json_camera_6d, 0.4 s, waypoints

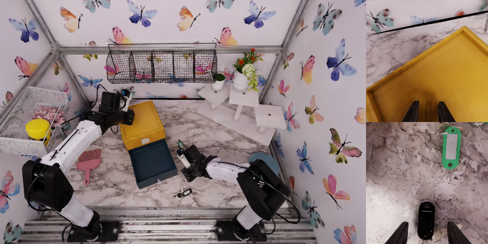R 29 246 911, -27 32 91, 76 -51 41, 45. L -251 -36 867, 18 -12 98, 97 20 -15, 21. Camera 893, 0 -62 -78
{"right": {"position": [0.029, 0.246, 0.911], "rotation": [-0.591, -0.800, 0.108, 0.760, -0.507, 0.406], "gripper": 0.045}, "left": {"position": [-0.251, -0.036, 0.867], "rotation": [0.177, -0.972, -0.154, 0.968, 0.200, -0.149], "gripper": 0.021}}

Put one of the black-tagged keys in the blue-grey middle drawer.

{"right": {"position": [0.030, 0.261, 0.921], "rotation": [-0.595, -0.796, 0.112, 0.758, -0.509, 0.407], "gripper": 0.041}, "left": {"position": [-0.256, -0.009, 0.879], "rotation": [0.192, -0.979, -0.063, 0.968, 0.199, -0.151], "gripper": 0.020}}
